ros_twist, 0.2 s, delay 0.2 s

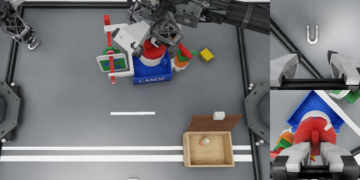R 180 -60 179, 2 -1 -100, 66 75 0, 12. L 251 368 82, 2 -1 -100, -58 -82 0, 50. Camera -158 -16 821, 29 1 -96, 0 -100 -1

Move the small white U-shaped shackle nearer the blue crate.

right_twist: {linear: {x: -0.004, y: 0.002, z: 0.002}, angular: {x: 0.00, y: 0.00, z: 0.00}}
right_gripper: {position: 0.000}
left_twist: {linear: {x: -0.002, y: -0.001, z: -0.007}, angular: {x: 0.00, y: 0.00, z: 0.00}}
left_gripper: {position: 0.050}
